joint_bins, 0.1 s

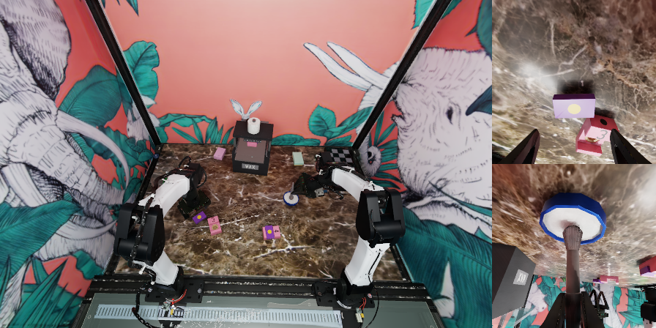R joints 7 109 79 -47 -37 99, 379 -156 91, 10 62 -77, -99 0 -13, 14. L joints -8 94 66 -62 0 -48, 278 261 70, -1 -1 -100, 63 -78 0, 73. Camera -115 53 863, 64 1 -77, 2 -100 1

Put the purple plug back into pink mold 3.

128 128 128 128 128 128 0 128 128 129 128 128 128 196
